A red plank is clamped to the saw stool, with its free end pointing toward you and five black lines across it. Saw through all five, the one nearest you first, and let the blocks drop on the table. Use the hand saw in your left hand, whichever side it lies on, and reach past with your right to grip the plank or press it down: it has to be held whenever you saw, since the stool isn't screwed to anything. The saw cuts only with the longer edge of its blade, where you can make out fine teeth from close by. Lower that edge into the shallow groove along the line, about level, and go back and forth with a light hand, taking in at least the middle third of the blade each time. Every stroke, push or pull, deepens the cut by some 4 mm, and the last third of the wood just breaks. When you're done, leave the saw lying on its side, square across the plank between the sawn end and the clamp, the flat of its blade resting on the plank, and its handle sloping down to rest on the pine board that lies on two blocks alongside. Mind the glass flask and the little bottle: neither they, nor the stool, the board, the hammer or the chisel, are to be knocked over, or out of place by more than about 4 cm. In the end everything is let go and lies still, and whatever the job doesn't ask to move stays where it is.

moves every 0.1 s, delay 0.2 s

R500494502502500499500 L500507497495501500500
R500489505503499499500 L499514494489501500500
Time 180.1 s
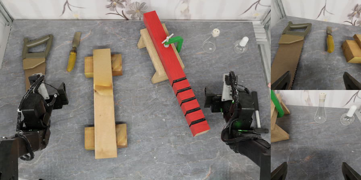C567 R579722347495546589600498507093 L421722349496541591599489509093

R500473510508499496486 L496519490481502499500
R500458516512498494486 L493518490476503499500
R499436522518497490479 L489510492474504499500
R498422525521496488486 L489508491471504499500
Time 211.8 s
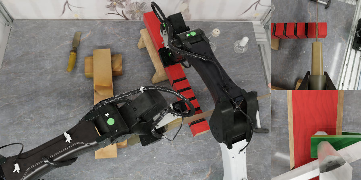C567 R533714372489594533594499534050 L523686301556581518531499405025

R500507500 L499502499
R500507500 L499502499
R501507500 L499502499
R501507500 L499502499
R500507500 L499502499
R500507500 L499502499
R500507500 L499502499
R500507500 L502504501500499499490
R500507500 L506507502501499498490
R500507500 L505512501
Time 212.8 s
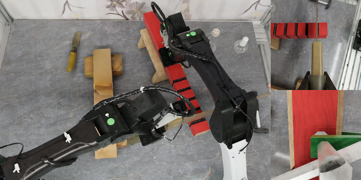C567 R533714372489594533594499534050 L523686301556581518532499405025

R501507500 L503515500501500499490
R501507500 L482519492498500505490
R500507500 L461520483495501511490
R500507500 L429518469492501515490
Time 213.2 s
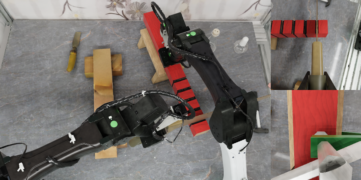C567 R533714372489594533594499534050 L524691301556581518532499405025

R500507500 L403517457489502519490
R501507500 L391512452488503519490
R500507500 L390510449487504518490
R500507500 L417508461490503513490
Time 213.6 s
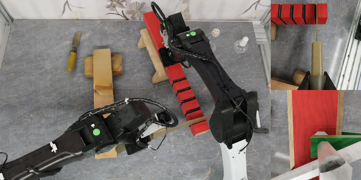C567 R533714372489594533594499534050 L513693296553583517532499405025

R500507500 L443505473493502507490
R501507500 L485504493497500502490
R500507500 L516502509501498497490
R500507500 L548504521502497494490
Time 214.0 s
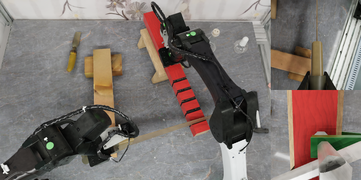C567 R533714372489594533594499534050 L488691287547587515533498405025

R500507500 L570504530503497493490
R501507500 L580502532503498493490
R500507500 L580500532503498495490
R500507500 L557502522501499498490
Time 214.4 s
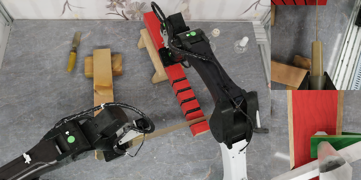C567 R533714372489594533594499534050 L501695292550585515533498406025

R500507500 L536505513500499502490
R501507500 L497507498497500506490
R500507500 L471509487496500510490
R500507500 L439510474494501512490
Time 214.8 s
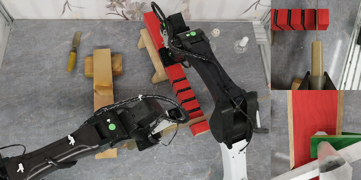C567 R533714372489594533594499534050 L521696299553583516532498405025

R500507500 L412510462492502515490
R500507500 L396507453490503515490
R500507500 L395503451489504515490
R500507500 L422500464492503509490
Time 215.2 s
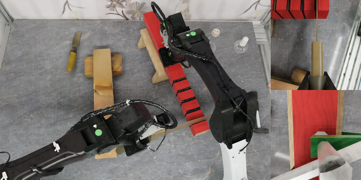C567 R533714372489594533594499534050 L507697294549586516533499405025

R501507500 L449497476495502503490
R501507500 L501496501500500496490
R501507500 L542494521505497490490
R500507500 L581498535505497488490
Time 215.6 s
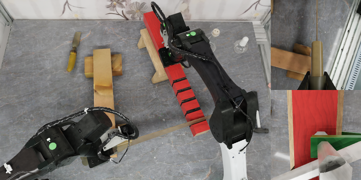C567 R533714372489594533594499534050 L486695287544588514533498406025

R500507500 L606497544506497487490
R500507500 L593498537504498492490
R500507500 L568501526502499497490
R500507500 L506503501498501504490
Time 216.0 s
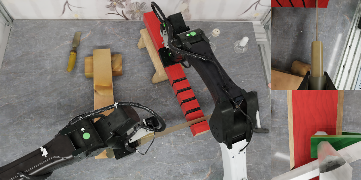C567 R533714372489594533594499534050 L504698293548586515533498406025

R500507500 L460507482495502510490
R500507500 L411507460492503514490
R500507500 L377506443488505518490
R500507500 L389497450490504512490
